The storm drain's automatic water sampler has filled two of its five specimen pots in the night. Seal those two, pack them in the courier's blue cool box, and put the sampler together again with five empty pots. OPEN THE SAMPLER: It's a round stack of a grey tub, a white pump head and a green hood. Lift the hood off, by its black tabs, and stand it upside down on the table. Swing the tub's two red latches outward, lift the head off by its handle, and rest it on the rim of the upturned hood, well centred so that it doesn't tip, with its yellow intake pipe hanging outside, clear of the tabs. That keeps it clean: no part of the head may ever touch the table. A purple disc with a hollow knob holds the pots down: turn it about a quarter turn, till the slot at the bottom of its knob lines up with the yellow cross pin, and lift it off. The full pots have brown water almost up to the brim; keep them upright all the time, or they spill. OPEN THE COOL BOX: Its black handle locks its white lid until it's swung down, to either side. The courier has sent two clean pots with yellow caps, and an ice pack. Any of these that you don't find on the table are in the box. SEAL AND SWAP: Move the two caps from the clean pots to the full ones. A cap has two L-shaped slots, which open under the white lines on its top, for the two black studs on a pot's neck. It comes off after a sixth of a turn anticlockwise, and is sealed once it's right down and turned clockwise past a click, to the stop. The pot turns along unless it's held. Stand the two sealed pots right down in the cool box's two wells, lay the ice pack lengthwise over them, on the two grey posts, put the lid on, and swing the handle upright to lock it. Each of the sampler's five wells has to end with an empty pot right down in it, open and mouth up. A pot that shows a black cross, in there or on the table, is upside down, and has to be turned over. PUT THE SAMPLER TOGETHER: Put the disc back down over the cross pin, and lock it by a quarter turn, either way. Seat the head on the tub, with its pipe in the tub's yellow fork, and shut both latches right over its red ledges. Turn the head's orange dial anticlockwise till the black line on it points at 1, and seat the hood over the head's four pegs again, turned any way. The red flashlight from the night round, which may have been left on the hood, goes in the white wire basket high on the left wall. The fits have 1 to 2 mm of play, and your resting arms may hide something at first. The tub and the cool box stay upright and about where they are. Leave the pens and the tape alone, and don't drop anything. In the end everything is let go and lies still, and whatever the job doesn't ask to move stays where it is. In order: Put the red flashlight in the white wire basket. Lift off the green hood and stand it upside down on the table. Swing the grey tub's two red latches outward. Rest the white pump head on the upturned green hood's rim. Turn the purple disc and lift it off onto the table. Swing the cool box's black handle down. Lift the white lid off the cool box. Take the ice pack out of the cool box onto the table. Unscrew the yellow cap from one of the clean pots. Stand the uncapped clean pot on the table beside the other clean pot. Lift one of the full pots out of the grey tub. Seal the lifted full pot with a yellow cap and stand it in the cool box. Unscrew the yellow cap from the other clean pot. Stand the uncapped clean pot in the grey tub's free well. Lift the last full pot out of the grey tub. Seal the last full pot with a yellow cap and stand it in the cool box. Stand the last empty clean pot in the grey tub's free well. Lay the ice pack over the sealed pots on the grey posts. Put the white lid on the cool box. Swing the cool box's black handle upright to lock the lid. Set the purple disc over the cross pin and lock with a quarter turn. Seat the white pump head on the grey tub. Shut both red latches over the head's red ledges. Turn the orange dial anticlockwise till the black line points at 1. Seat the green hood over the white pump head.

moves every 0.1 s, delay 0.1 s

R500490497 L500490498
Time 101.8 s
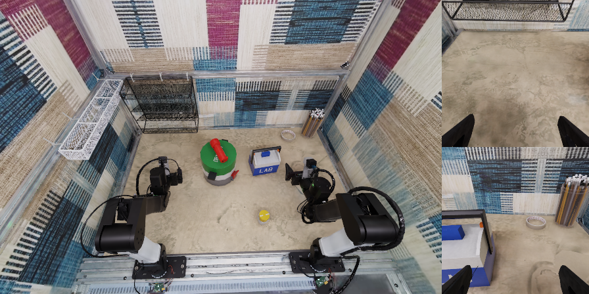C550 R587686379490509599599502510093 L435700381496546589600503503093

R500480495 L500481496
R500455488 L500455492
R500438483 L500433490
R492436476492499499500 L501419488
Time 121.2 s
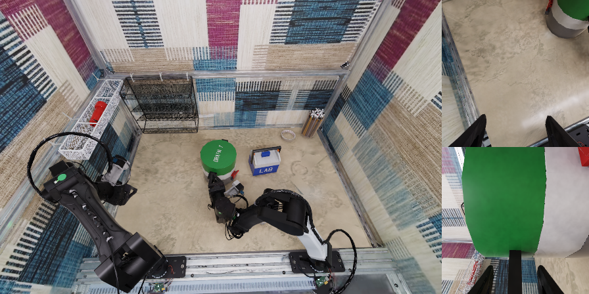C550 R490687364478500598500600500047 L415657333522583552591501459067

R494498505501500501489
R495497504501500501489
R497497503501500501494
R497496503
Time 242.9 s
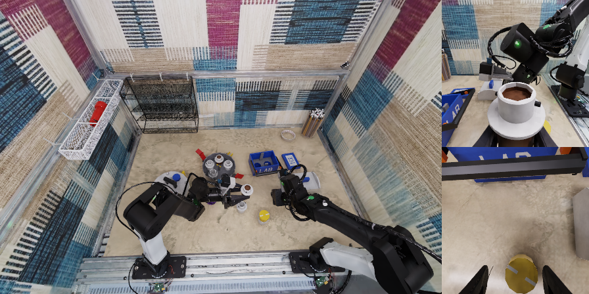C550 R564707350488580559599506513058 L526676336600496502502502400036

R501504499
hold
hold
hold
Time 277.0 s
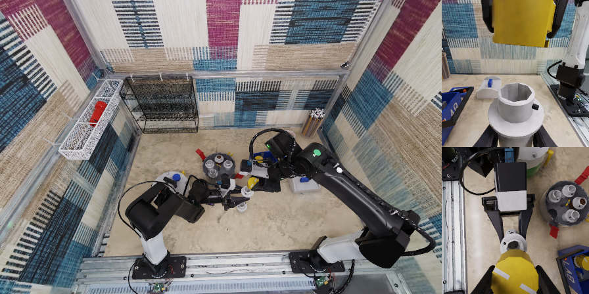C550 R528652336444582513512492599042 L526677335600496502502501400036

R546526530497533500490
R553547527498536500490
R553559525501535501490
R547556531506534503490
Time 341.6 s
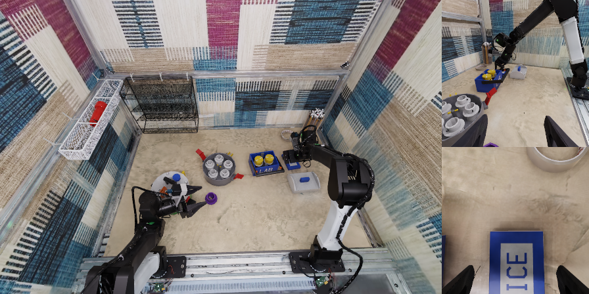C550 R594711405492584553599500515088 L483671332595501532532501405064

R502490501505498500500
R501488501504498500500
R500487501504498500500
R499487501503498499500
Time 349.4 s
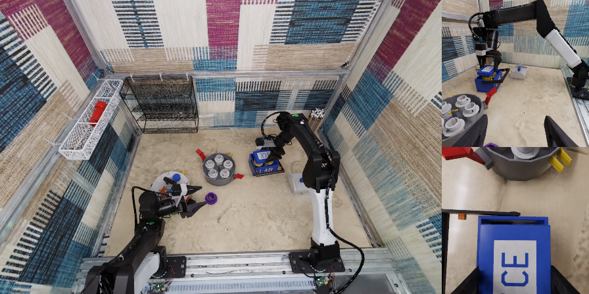C550 R553695395449586494483497599068 L483671332595501532532501405064

R500494499
R500494500
R501495501
R500497501
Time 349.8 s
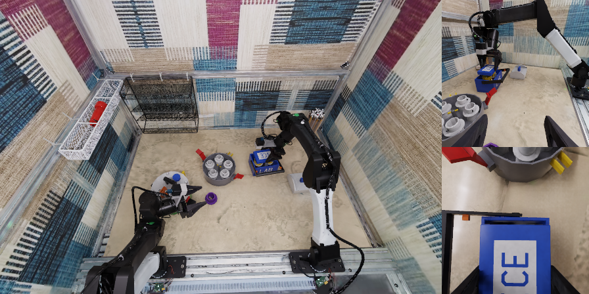C550 R553693394449586494483497599068 L483671332595501532532501405064

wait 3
R503501501
R506502502
R508502502
R508502502499501499490
R505502501
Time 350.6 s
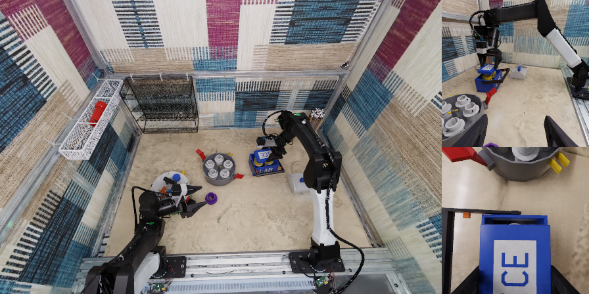C550 R555693394449586495484496599068 L483671332595501532532501405064

R503502501
R502502502
R501502502
R501503503
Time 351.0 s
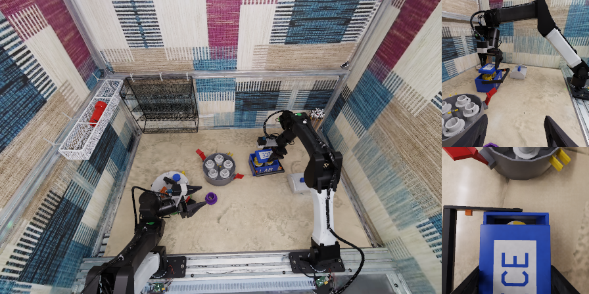C550 R555692394449586495484497599068 L483671332595501532532501405064

R501504502
R501505501
R501506501
R501507500
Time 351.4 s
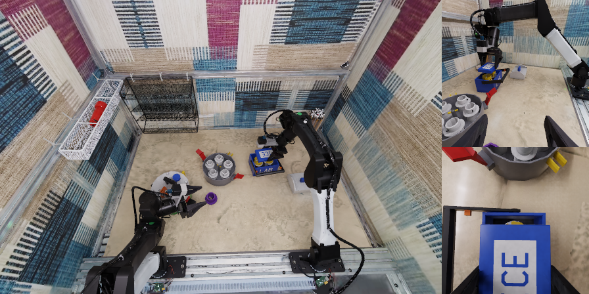C550 R555692395449586496484495599068 L483671332595501532532501405064

R501506501
R501507500
R501507500
R501505500
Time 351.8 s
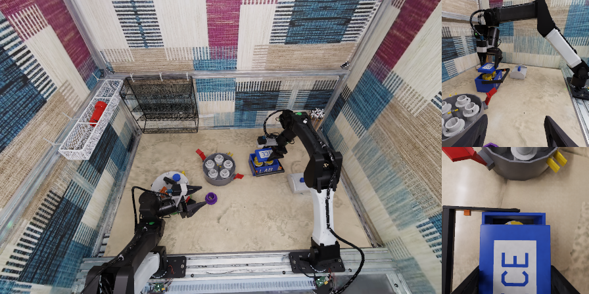C550 R555692395449586495484496599068 L483671332595501532532501405064

R501503500
R501502500
hold
hold
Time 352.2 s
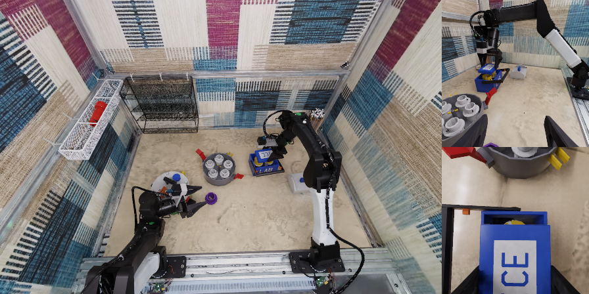C550 R555693395449586495484497599068 L483671332595501532532501405064

hold
R499501499
R497501499500499501490
R495502499
R494502498501499502490
R494502498
R495500499
R495494501502500502490
R495492501502500502490
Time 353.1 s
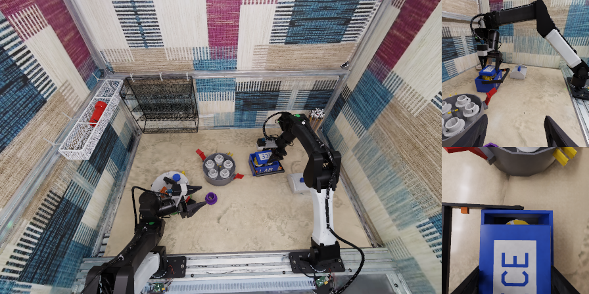C550 R555695394450586493484498599068 L483671332595501532532501405064

R496493501
R496493500
R496493500
R497493500
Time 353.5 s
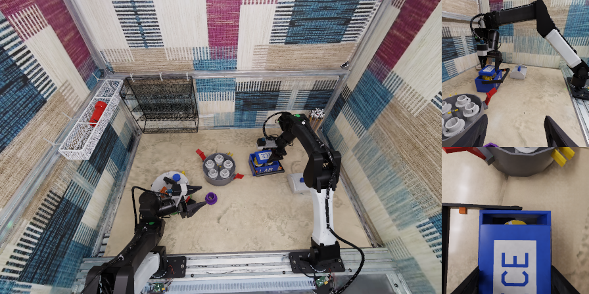C550 R555695395449586494484497599068 L483671332595501532532501405064

R498494499
R498494499
R499494499
R499495499
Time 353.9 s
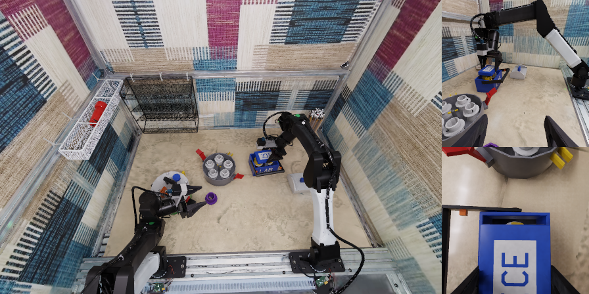C550 R555695395448585494484497599068 L483671332595501532532501405064

R499496500
R500498500
hold
hold
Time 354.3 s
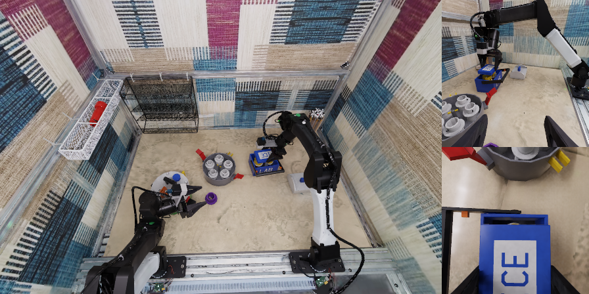C550 R554694395448585495484496599068 L483671332595501532532501405064

hold
R500503500
R501505500
R500508499498500500490
R500512499497500500490
R500513499497500500490
R501514499496500500490
R500514499496500500490
R499514500497500500490
R499514500497500500490
R499514500497500500490
R500514500497500500490
R500514500497500500490
R500514499497500500490
R500514499496500500490
R500513499497500499490
R500508499
hold
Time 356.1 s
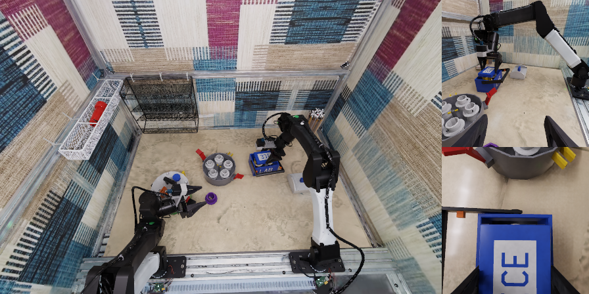C550 R554697395447585493484498599068 L483671332595501532532501405064

hold
hold
R501500500500500499516
R501500500500500499516
R501500500500500500513
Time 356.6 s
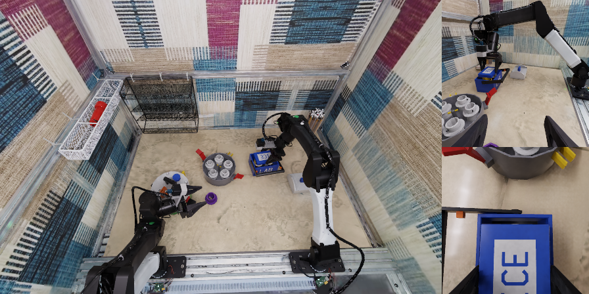C550 R554697395447585493484498599077 L483671332595501532532501405064

R501500500
R502490500502500500500
R502480500505500500500
R503466500508501501500
R503452499512502501500
R513449495512512501500
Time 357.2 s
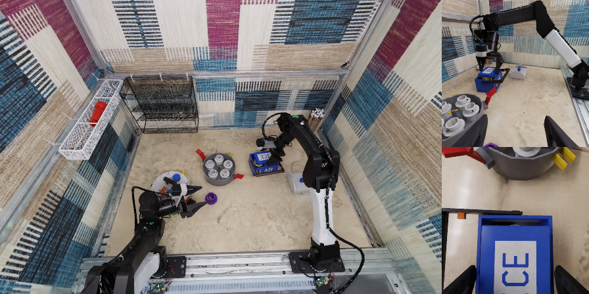C550 R554695394447585494484497599083 L483671332595501532532501405064

R523453491511521500500
R538469487507536499495
R551482490504548498495
R559492492502557498493
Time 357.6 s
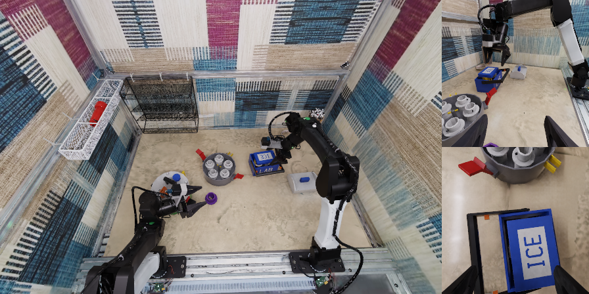C550 R559687386448585506504495600080 L483671332595501532532501405064

R560494496502561498500
R560493497503562497494
R561492497503563497500
R562495496502563497494
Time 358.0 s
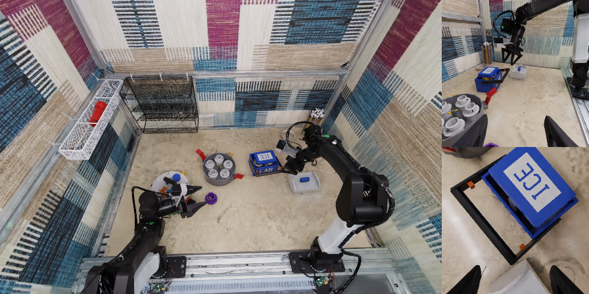C550 R576690376461588527558501582073 L483671332595501532532501405064

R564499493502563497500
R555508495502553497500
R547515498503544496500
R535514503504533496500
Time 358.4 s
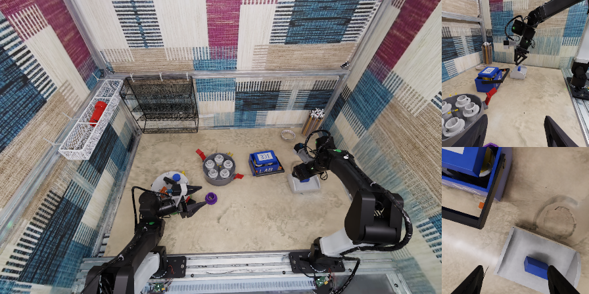C550 R591695370482591537592503539068 L483671332595501532532501405064

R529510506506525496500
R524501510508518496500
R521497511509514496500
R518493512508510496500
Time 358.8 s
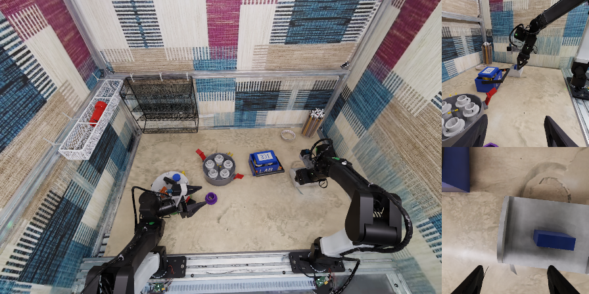C550 R597703367491593537598503517068 L483671332595501532532501405064

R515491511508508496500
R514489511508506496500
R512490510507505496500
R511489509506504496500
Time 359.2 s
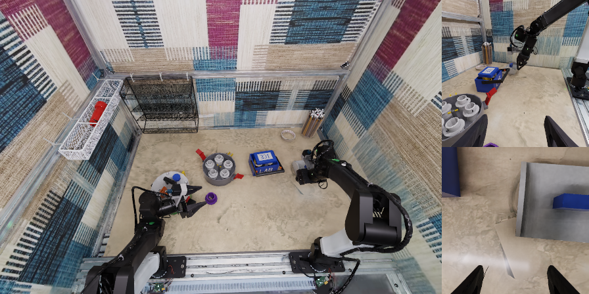C550 R598704368493592538599502512068 L483671332595501532532501405064

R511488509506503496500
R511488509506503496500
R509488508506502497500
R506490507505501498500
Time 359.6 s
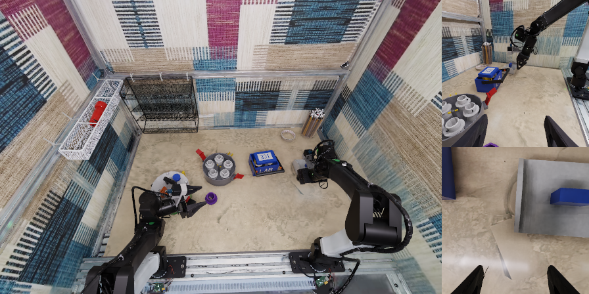C550 R600703369496591540600500510068 L483671332595501532532501405064

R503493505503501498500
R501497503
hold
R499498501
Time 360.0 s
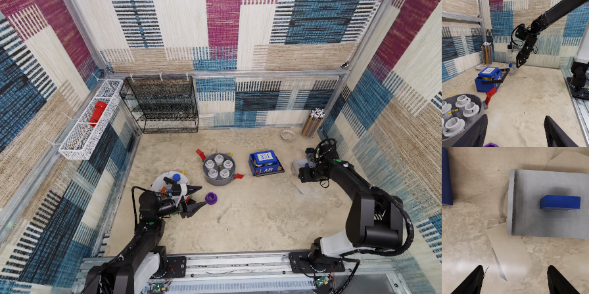C550 R601701370498590543600498508068 L483671332595501532532501405064

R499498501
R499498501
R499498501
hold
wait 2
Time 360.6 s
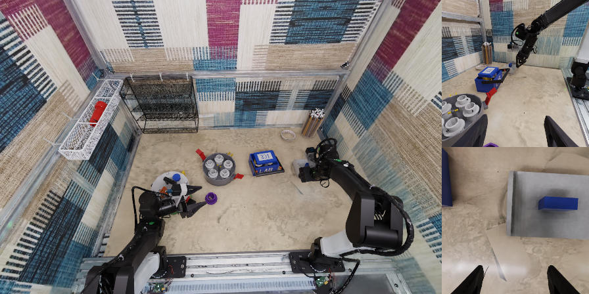C550 R601701370499590543600498508068 L483671332595501532532501405064

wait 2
R504493507
R509485515
R518481529499501501500
R524487536496502501500
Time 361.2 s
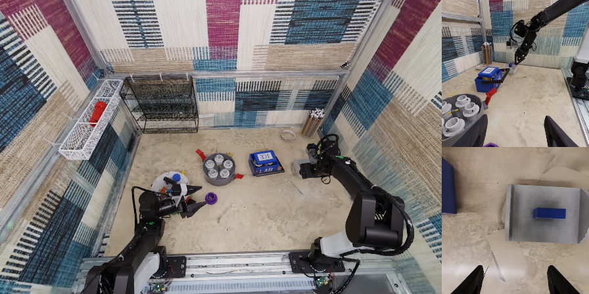C550 R603695375499588547600497507068 L483671332595501532532501405064

R523508532493501502500
R518525525492500502500
R511533515492499502500
R509533512494499502500
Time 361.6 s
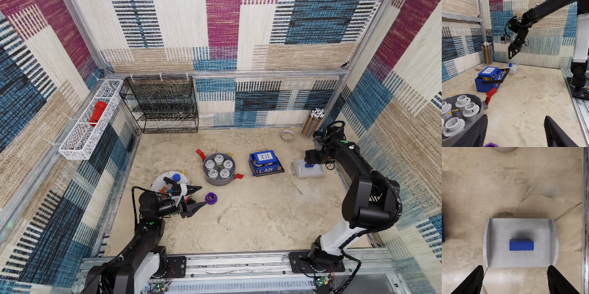C550 R611692387502589546600496503068 L483671332595501532532501405064

R507525510496498502500
R506519510
R505515509
R503514508
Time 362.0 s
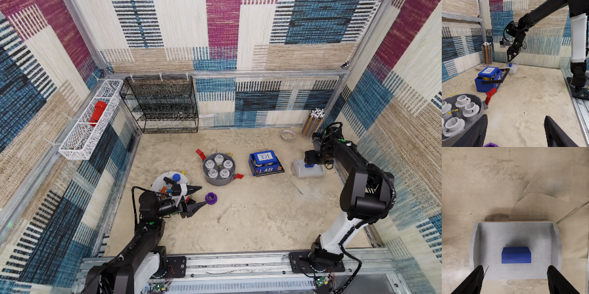C550 R613697390501590543600497503068 L483671332595501532532501405064

R502513505
R501513504
R501512502
R501512502
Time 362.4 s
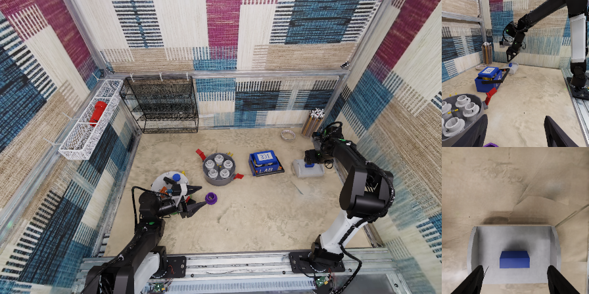C550 R613698391501590543600497503068 L483671332595501532532501405064

R501512502
R501512502
R501511501
R500507501
R499502501
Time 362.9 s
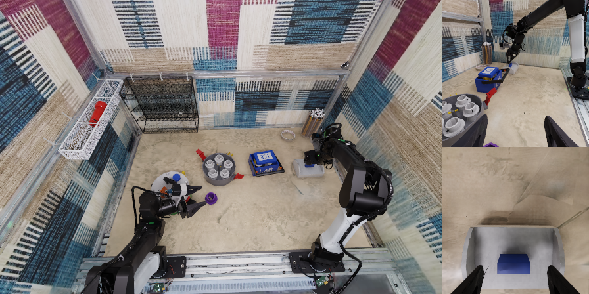C550 R614701391500591542600498504068 L483671332595501532532501405064

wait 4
R500503499499501500500
R500506498
R499514497496501501500
R499521495494501501500
